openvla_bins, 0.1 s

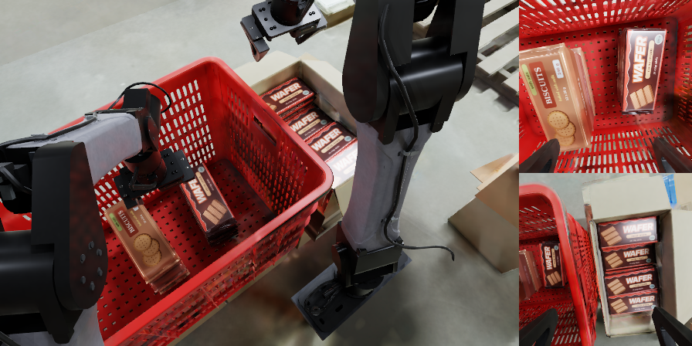R 35 -243 633, -13 27 96, 87 -43 23, 91. L -204 33 692, -7 38 92, 87 -42 24, 91. Camera 911, 0 -50 -87

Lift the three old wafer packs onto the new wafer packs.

done
